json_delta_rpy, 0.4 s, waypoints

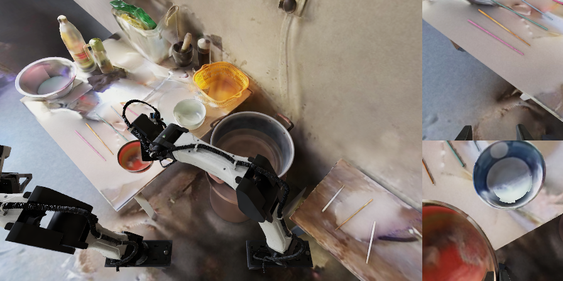R 300 189 161, 39 33 -86, 26 -93 -24, 5. L 165 522 252, 70 -5 -71, -8 -100 -1, 34. Camera -90 10 877, 52 -1 -86, 0 -100 2

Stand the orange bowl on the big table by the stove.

{"right": {"position": {"x": -1.7, "y": 62.6, "z": -16.4}, "rotation": {"roll": 2.3, "pitch": -3.2, "yaw": 2.1}, "grip": 0.00}, "left": {"position": {"x": 0.0, "y": 0.0, "z": -0.2}, "rotation": {"roll": -0.1, "pitch": 0.1, "yaw": 0.0}, "grip": 0.37}}
